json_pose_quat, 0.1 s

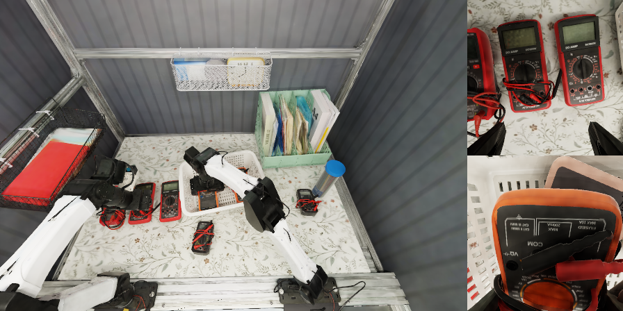R 356 52 53, 4 9 -99, 19 -98 -8, 78. L 266 290 149, 32 0 -95, 0 -100 0, 85. Camera -52 -58 798, 63 -1 -77, -2 -100 0
{"right": {"position": [0.356, 0.052, 0.053], "rotation": [0.045, -0.994, -0.094, -0.026], "gripper": 0.078}, "left": {"position": [0.266, 0.290, 0.149], "rotation": [0.001, 0.987, -0.001, 0.164], "gripper": 0.085}}

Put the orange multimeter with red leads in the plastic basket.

{"right": {"position": [0.368, 0.060, 0.059], "rotation": [0.064, -0.992, -0.094, -0.055], "gripper": 0.087}}
